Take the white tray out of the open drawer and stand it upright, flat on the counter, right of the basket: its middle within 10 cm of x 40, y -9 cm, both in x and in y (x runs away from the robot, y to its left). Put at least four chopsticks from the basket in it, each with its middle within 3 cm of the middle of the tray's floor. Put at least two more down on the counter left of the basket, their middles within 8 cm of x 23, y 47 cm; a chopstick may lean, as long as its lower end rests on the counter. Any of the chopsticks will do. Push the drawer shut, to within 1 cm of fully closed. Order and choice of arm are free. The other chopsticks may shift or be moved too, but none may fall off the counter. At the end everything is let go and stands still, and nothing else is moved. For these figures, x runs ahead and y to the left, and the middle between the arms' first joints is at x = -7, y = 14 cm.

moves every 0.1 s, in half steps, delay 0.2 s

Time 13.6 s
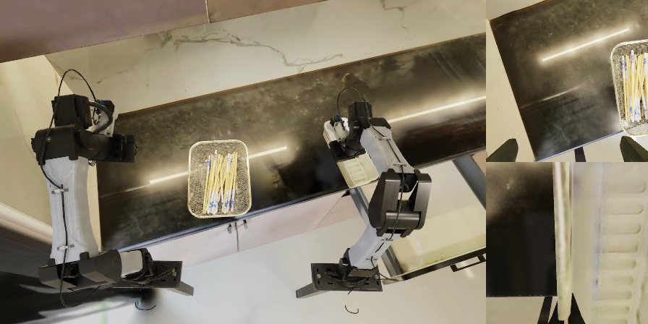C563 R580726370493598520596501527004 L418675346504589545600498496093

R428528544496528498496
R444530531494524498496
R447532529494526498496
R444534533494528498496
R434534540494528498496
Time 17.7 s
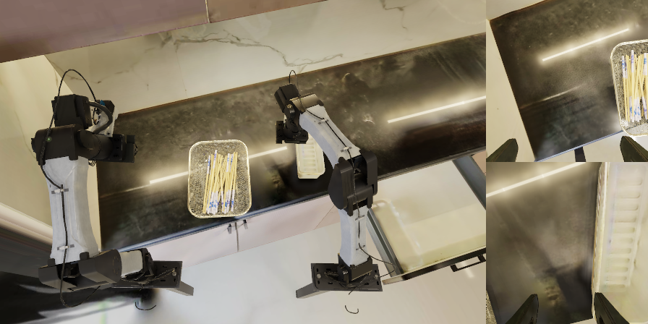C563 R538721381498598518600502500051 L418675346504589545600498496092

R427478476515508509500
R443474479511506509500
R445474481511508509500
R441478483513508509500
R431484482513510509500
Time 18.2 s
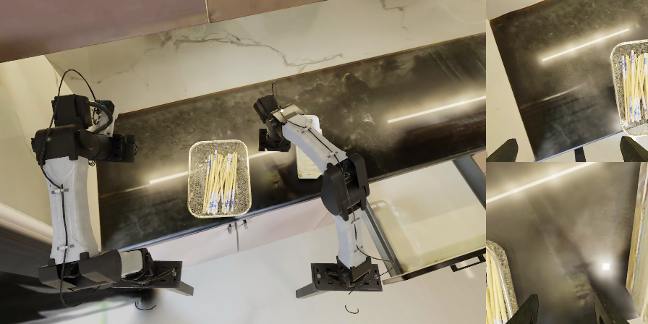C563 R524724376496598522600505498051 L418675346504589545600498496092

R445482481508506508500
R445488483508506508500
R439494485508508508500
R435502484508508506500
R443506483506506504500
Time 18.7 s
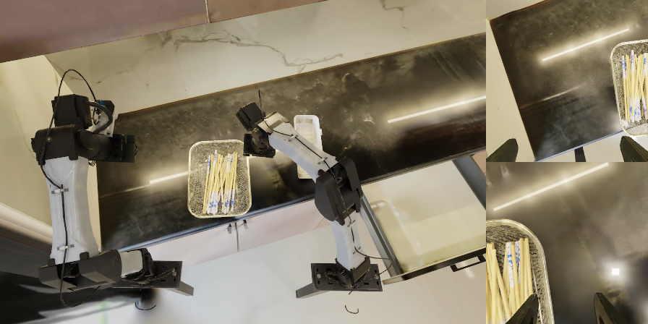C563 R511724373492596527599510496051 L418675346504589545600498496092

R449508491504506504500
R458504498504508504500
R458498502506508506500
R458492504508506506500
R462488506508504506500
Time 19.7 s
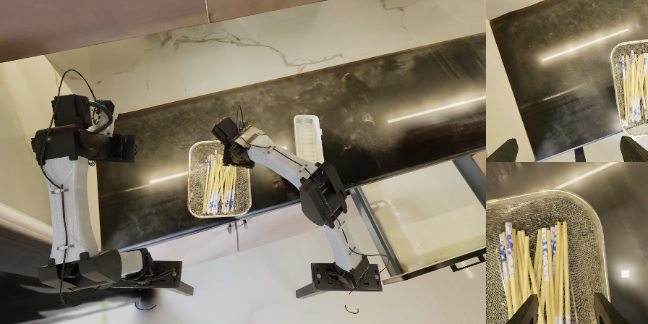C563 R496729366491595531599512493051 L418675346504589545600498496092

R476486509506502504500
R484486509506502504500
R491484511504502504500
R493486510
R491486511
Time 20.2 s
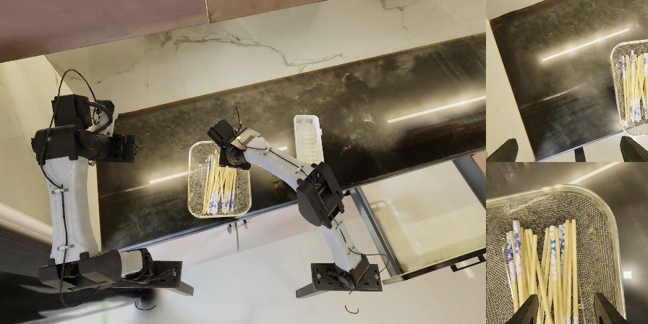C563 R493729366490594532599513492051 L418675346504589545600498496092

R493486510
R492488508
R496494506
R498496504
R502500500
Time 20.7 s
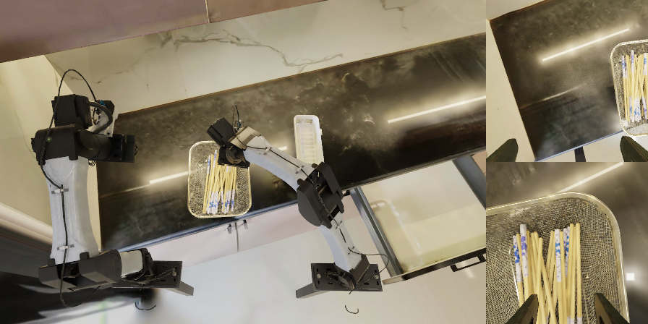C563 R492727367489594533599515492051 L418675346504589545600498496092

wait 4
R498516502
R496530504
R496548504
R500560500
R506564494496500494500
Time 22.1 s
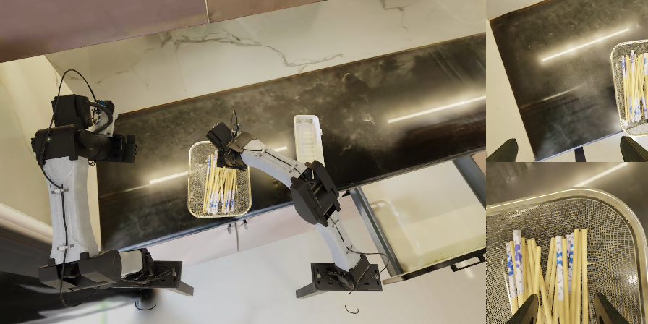C563 R490736369488593535598516492051 L418675346504589545600498496092

R506538492
R508538492
R508538492
R506532492
R506526492
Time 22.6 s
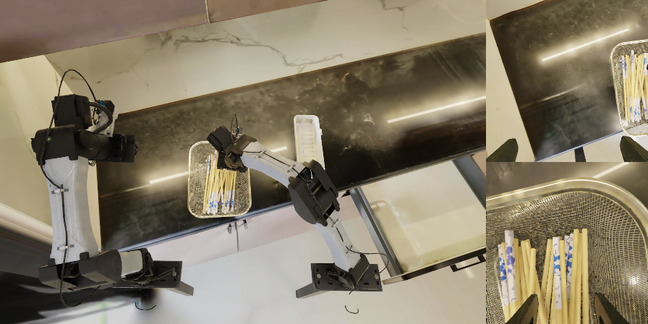C563 R490739369488593535598516492051 L418675346504589545600498496092

R506520492
R506518492
R506518492
R504512494
R502508496
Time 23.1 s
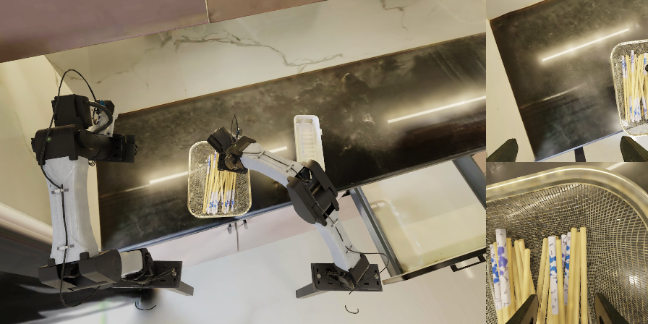C563 R490741369489593534599515492051 L418675346504589545600498496092

R500504498
hold
hold
hold
R500506498
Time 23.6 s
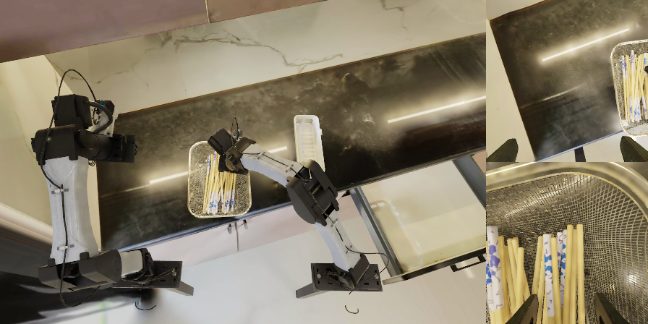C563 R491743368489594533599514492051 L418675346504589545600498496092

R502512498
R502514496
R502516496
R502516496
R502514496
R502516498
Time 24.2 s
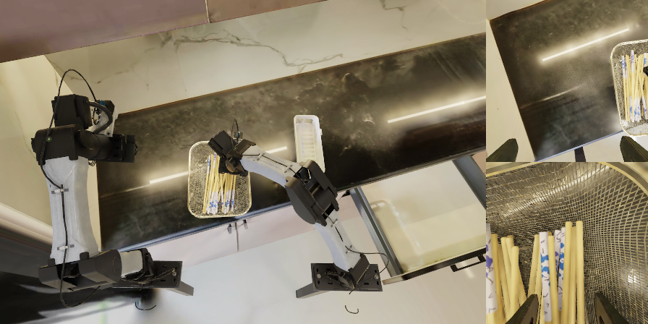C563 R491745368489594533599514492051 L418675346504589545600498496092

R502516500
R502516500
R504518498
R506524498
R508524498
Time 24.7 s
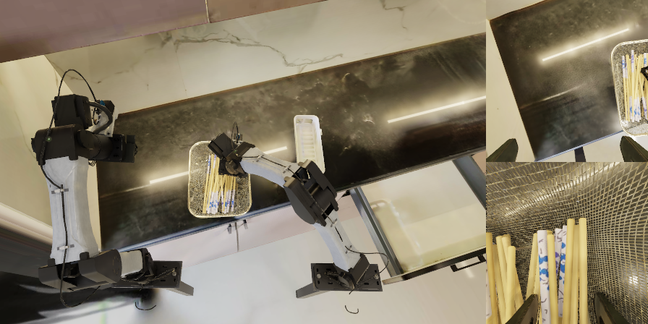C563 R490747367488593534599515493051 L418675346504589545600498496092

R510528497
R500500500500500500500
R500500500
hold
hold
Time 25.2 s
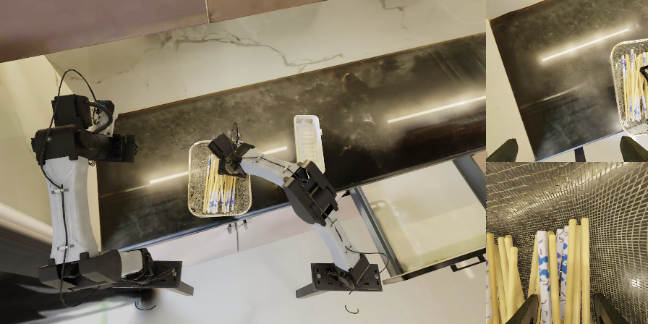C563 R490747368488593536598516493051 L418675346504589545600498496092

R500500500500500500460
R500500500500500500460
R500502500500500500469
R500500500500500500483
R500502500500500500484
R500502500500498500485
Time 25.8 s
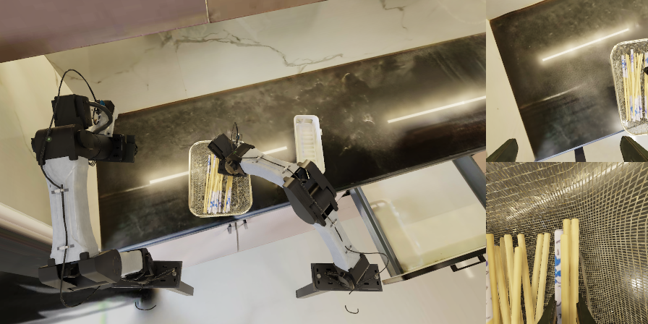C563 R490747368488592536598516492016 L418675346504589545600498496092

R500500500500498500485
R498490502
R496480504
R496448504
R496416506
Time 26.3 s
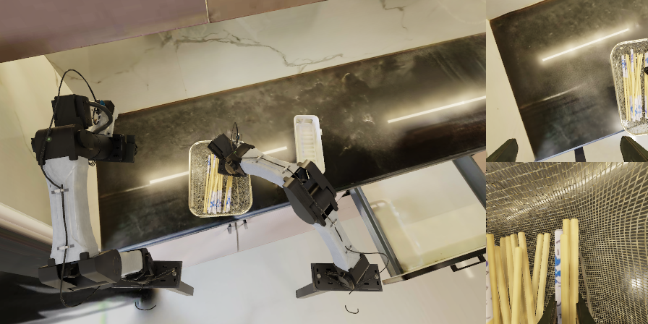C563 R490747368489593536599515492015 L418675346504589545600498496092

R499372510504498508490
R505338512509498514490
R497354516513498517490
R485378521515498521490
R487412519513498517490
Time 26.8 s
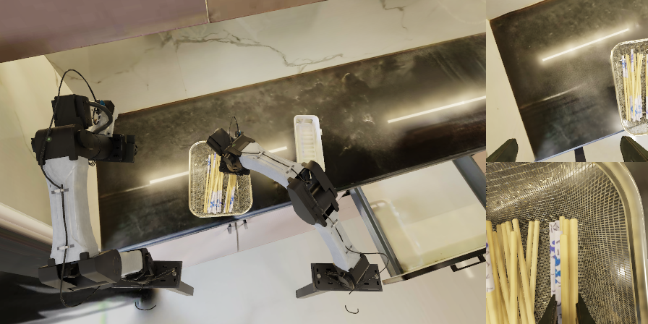C563 R493736365494595531599509491015 L418675346504589545600498496092

R495438512509498512490
R495442512507498512490
R495442512507498512490
R495444514509498512490
R499454512509498510490
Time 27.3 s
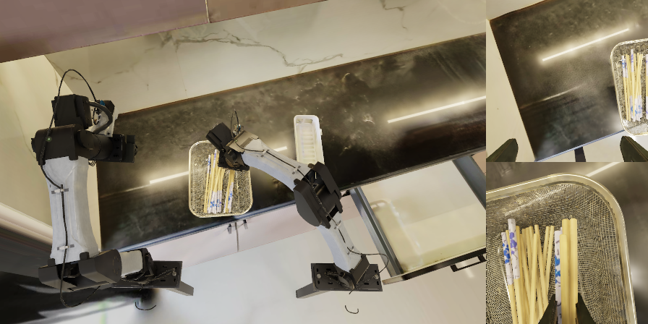C563 R492732366491594532599513492015 L418675346504589545600498496092

R501472510504500506490
R500494506
R500508502
R500512500
R500512498
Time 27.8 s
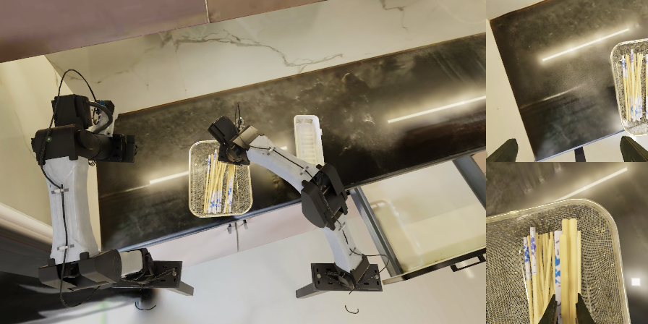C563 R491724368485592536598518493015 L418675346504589545600498496092

R500512500
R502512500
R502510500
R502510500
R502510500
R502510500
R500510498
R500510498
R500510498
R500510498
R500508498
R502510498
R502508498
R502506498
R502504498
R502504498
R529496510498500496490
R555486521498498494490
R578480532498498492490
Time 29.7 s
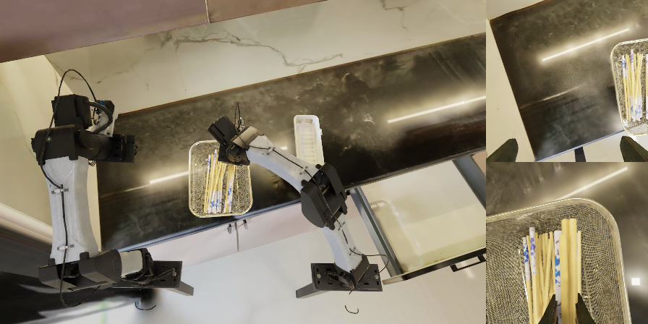C563 R491724368485592536598518493015 L418675346504589545600498496092

R586470533498496494490
R582456530500492496490
R553450517502490500490
R551444517506490502490
R557446519506490500490
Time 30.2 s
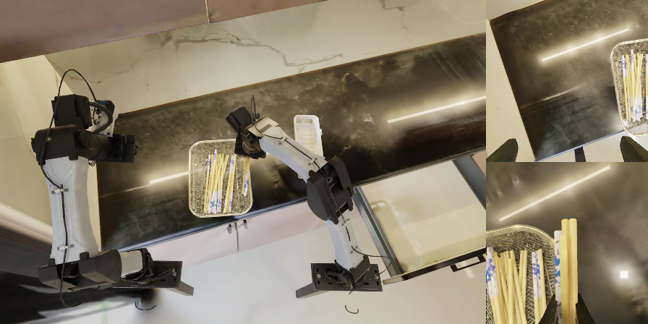C563 R507727375492595531599511490015 L418675346504589545600498496092

R573448524504492500490
R559452521504492500490
R559458519504492500490
R561462519504490500490
R573464522504490498490
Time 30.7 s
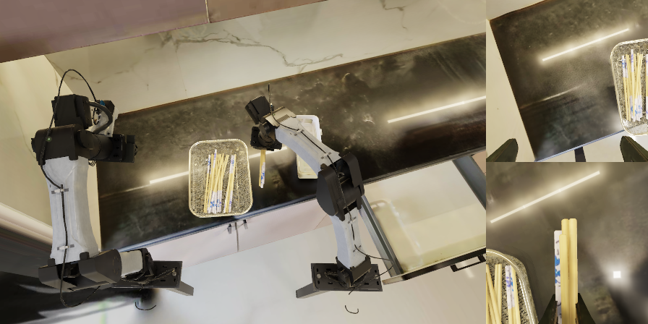C563 R519725381494595530599508492015 L418675346504589545600498496092

R557460519504492500490
R555460519504492500490
R557462521504490498490
R570464528506490498490
R553462525508492500490
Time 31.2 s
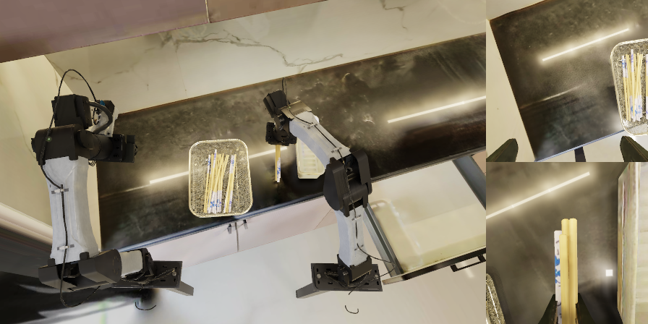C563 R533726385497596527600505494015 L418675346504589545600498496092

R554466527506492500490
R556468529506490498490
R564472535506490498490
R552474533506492498490
R542480528504492498490
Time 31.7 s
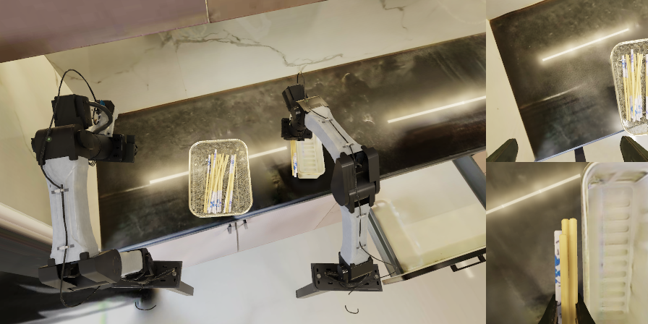C563 R546726390499597526600503495015 L418675346504589545600498496092

R531486524502492498490
R531488522502492498490
R529486522502494498490
R525484519502494500490
R517482519504494500490
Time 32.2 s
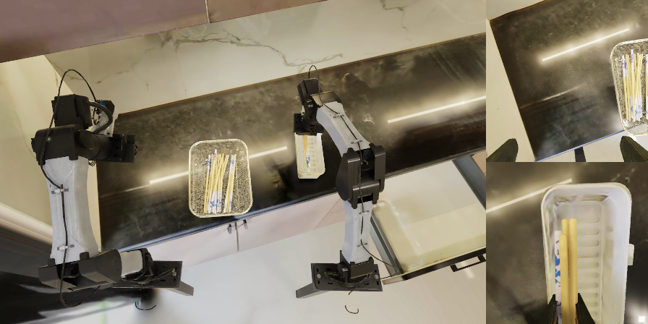C563 R557726395501597525600499497015 L418675346504589545600498496092

R513482515504494500490
R513484515504496500490
R513484515
R515484515
R511484511
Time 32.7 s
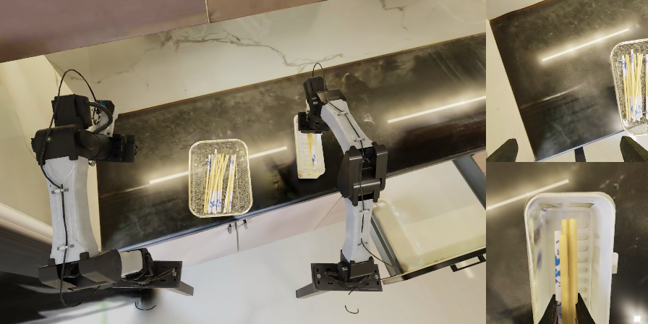C563 R561726397502597525600498498015 L418675346504589545600498496092

R505482510
R498482508
R498482508
R498482508
R498482508
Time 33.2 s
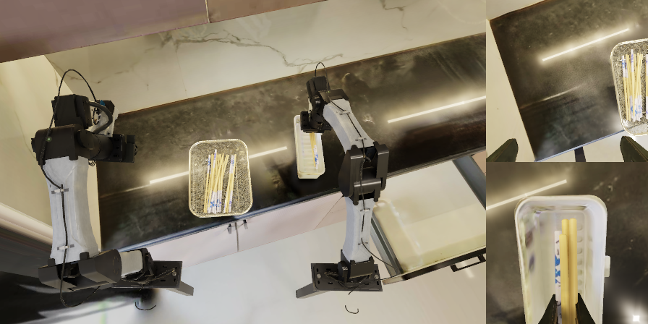C563 R562727397502597525600498498015 L418675346504589545600498496092

R498484506
R498490504
R500494502
hold
hold
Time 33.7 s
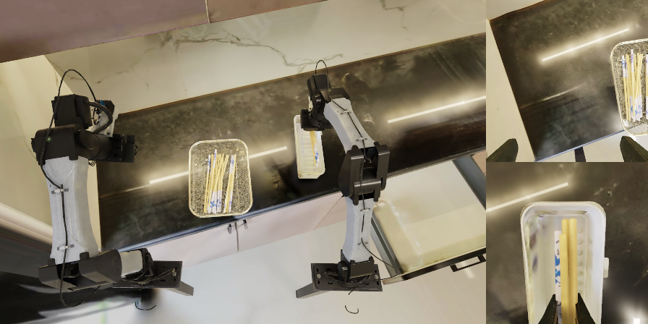C563 R562725398501596527600499499015 L418675346504589545600498496092

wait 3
R498510502496500500490
R498522506492500500490
R499538510486500501490
R499552510482502501490
R499554512484502501490
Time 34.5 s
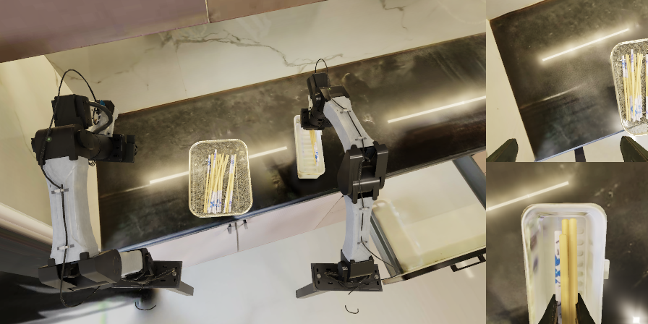C563 R562726399501597524600499499015 L418675346504589545600498496092

R499550512488502501490
R499546510490502501490
R498544508490502501490
R498546506488502501490
R500548504488502501490
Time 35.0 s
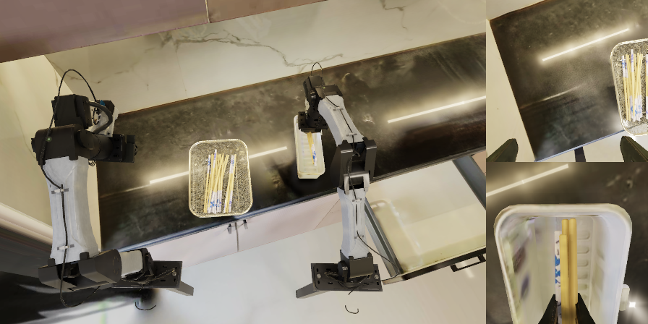C563 R562736401501599514600499499015 L418675346504589545600498496092

R500548504502500502490
R500544504516500501490
R501538490522500499490
R503512484528500498490
R503508480516500497490
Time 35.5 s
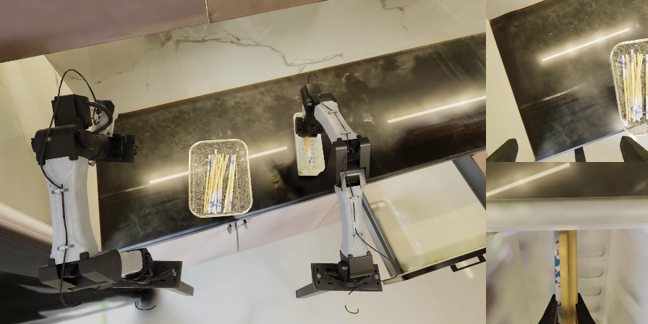C563 R561748404500599517600500499015 L418675346504589545600498496092

R502508472
R503508474496500494514
R503508476496500494514
R501508476496500496511
R501508478496500496500
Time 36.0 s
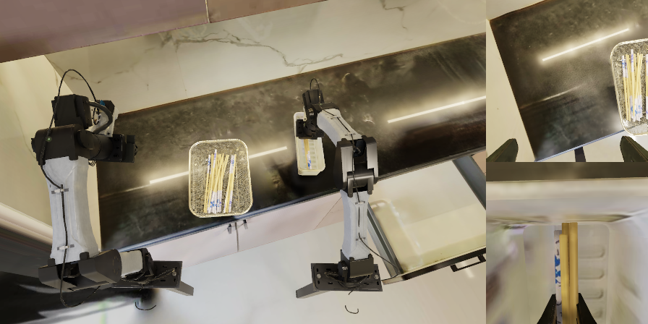C563 R561748405498596528600502499021 L418675346504589545600498496092

R501508482
R499508488
R500492492
R500476492
R500434496502502498500
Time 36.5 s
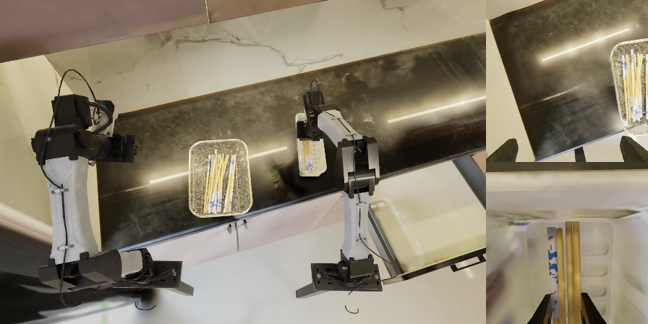C563 R562748403500596528600501498027 L418675346504589545600498496092

R498390506508500500500
R493344524518500501500
R490354541528500502500
R488338543532500504500
R490382529524500503500
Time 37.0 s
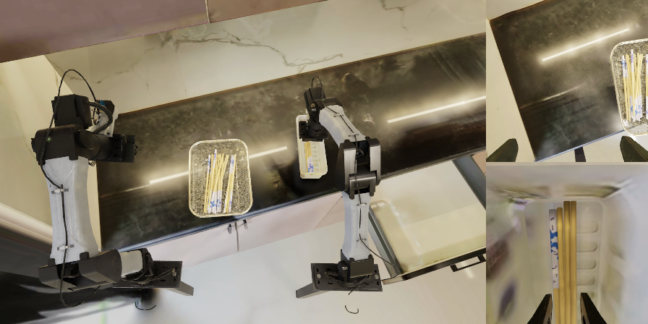C563 R564740398502598519600498498027 L418675346504589545600498496092

R489416527520500503500
R489442521516500503500
R489450519514500503500
R489452519514500503500
R489452519514500503500
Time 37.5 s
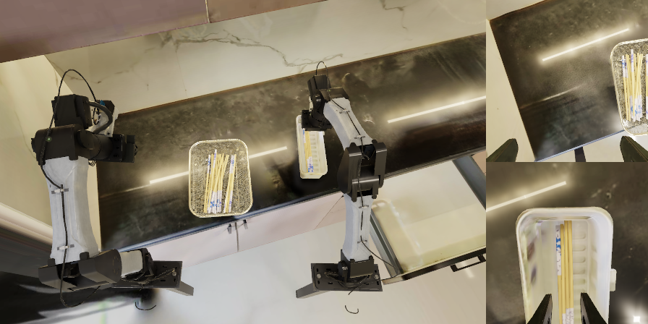C563 R564729400502597525600498498027 L418675346504589545600498496092

R491458515512500503500
R493468510508500502500
R496480506
R498494502
hold
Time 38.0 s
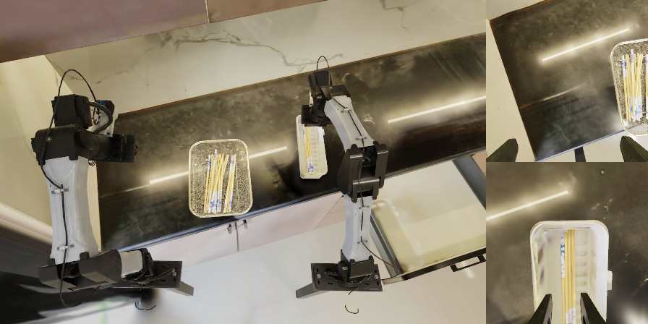C563 R562722403501595531600500498027 L418675346504589545600498496092

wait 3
R521506479502500500500
R542510458
R540512454
R553514451498498500494
R565526444498498500494
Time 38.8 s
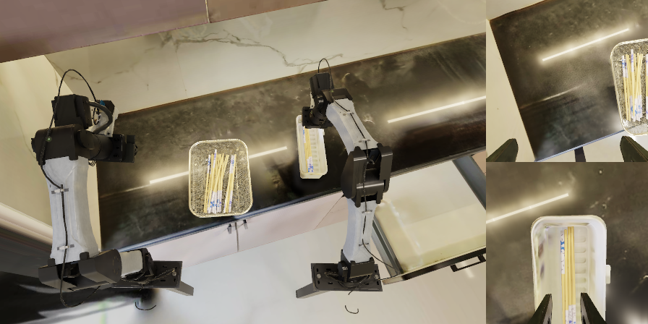C563 R563722400501594533600500498027 L418675346504589545600498496092

R574534430
R557528445
R551526445498496500495
R553530439498494502495
R564534426496496502500
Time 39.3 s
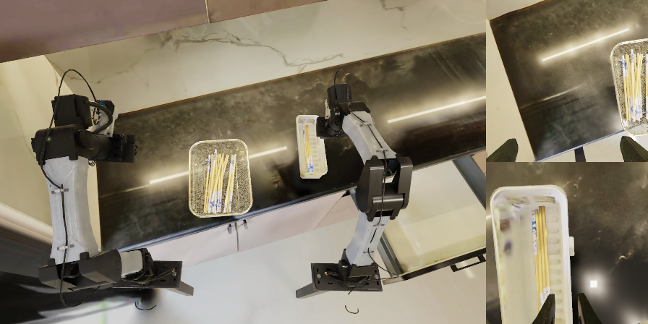C563 R575722391503593536600499496020 L418675346504589545600498496092

R553528443496496502500
R549528443496494502495
R549532437496492502495
R558536427496494502500
R547530443496494502500
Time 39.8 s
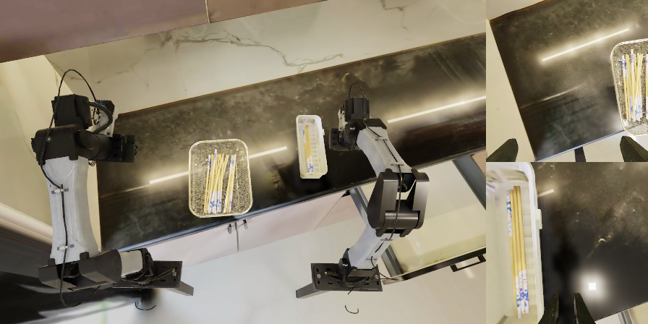C563 R585724380503592538600499495014 L418675346504589545600498496092

R543530442496492502500
R545534435496492504500
R554536423496494504500
R541532442496494504500
R537532442498492504494
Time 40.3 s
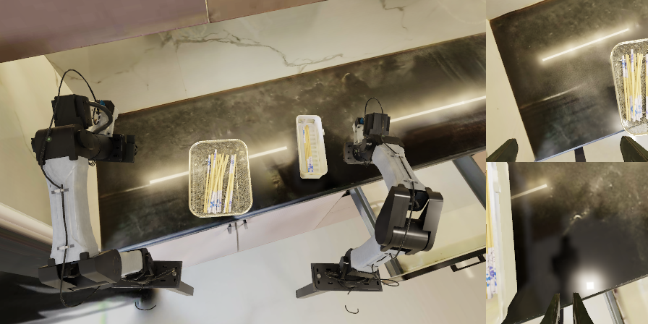C563 R598726367504592540600499494013 L418675346504589545600498496092

R539536436498490504494
R548538421496492504500
R535532440498492504500
R531532442498490504500
R532534434498490506500
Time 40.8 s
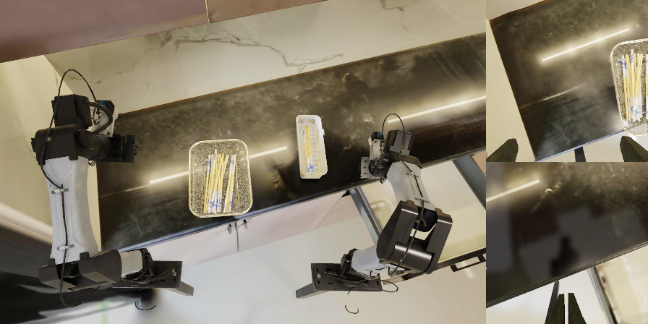C563 R608727356505591541600498493005 L418675346504589545600498496092

R542536422498490506500
R527532440498490506500
R523532441500490506495
R524534435502492506495
R534536422502496506500
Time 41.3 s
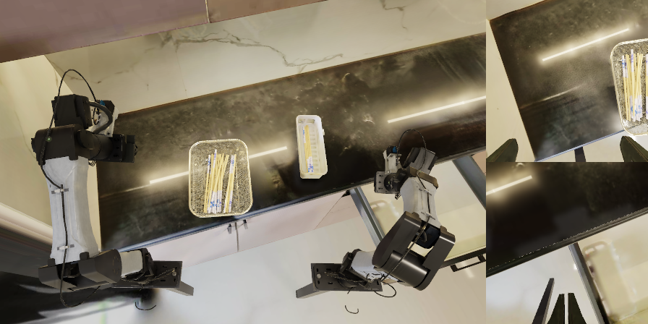C563 R617729346505591542600498493002 L418675346504589545600498496092

R521530443502492506500
R519530443504492506500
R521532437504494508500
R528534424506496508500
R513532445504492508500
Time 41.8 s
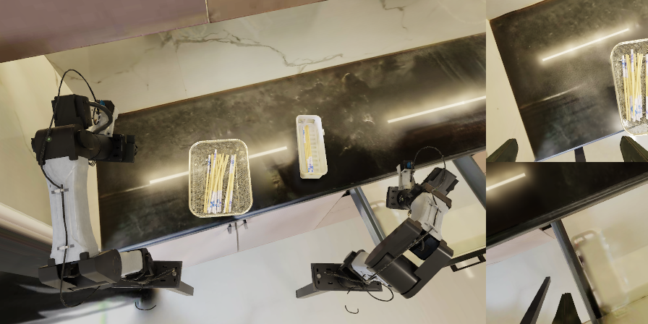C563 R627731333507589544599498489000 L418675346504589545600498496092

R509532443506492508500
R513532437506492508500
R520534425506496508500
R507532446506492508500
R503536448507492510500
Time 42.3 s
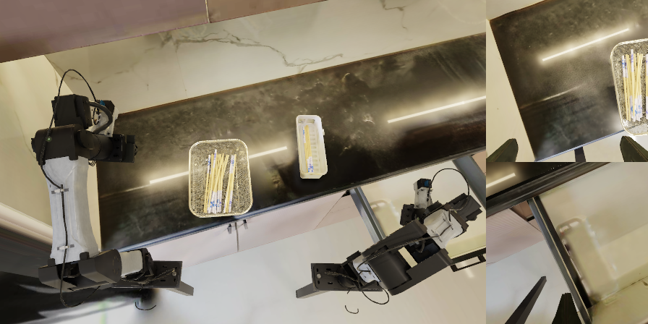C563 R635732321510588547599497484000 L418675346504589545600498496092

R505540440509492512500
R514540429509496512500
R507534452509492510500
R512526455510492505500
R523520449514494503500
